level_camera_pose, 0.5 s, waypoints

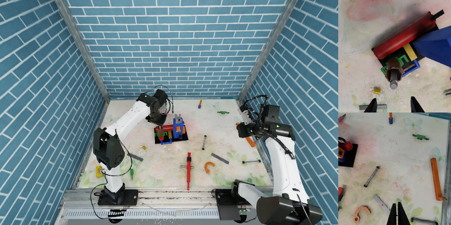R 357 604 399, -14 79 60, 97 0 23, 0. L -65 664 479, 10 96 25, 92 1 -39, 42. Camera 861, 0 77 64, 100 1 0
R589651350486579560597500523000 L484666370510596525592501461042

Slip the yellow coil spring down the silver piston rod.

L484666369510596525592501461043
